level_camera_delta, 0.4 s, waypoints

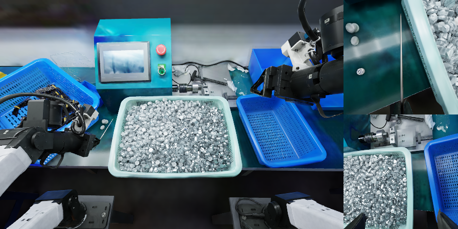R 242 331 283, -20 84 51, 97 25 -2, 75. L -261 532 237, 29 87 40, 93 -15 -34, 3. Camera 663, -1 84 54, 100 1 0

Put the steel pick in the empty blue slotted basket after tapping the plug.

R435513488500506524494 L520450511499490480497
